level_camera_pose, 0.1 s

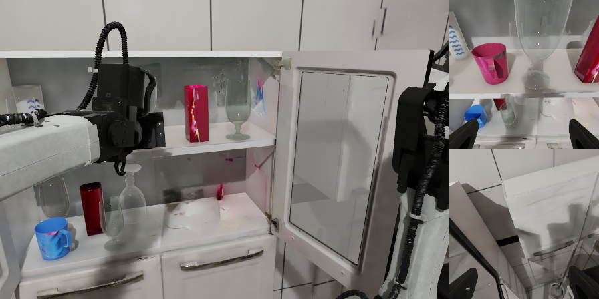R 461 29 627, -13 22 97, 98 21 8, 94. L -201 157 610, -27 23 94, 96 1 27, 94. Camera 528, 0 31 95, 100 0 0
R615507407487522597598521508094 L450539403473523594596501527094

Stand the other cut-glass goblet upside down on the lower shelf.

R607489410492510599598521506094 L452529417471497596596498529094
